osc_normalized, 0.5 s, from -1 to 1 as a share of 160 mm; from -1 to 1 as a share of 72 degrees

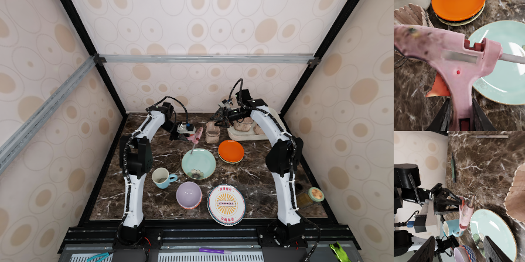R 489 -37 209, 6 87 -49, 13 -49 -86, 59. L 450 109 116, -3 -66 -75, -97 19 -13, 25. Camera -57 66 794, 64 -2 -77, -1 -100 1

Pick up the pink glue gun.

[0.002, 0.000, -0.002, -0.001, -0.002, -0.004, -0.25, -0.005, -0.004, 0.011, -0.004, 0.000, 0.002, 1.00]
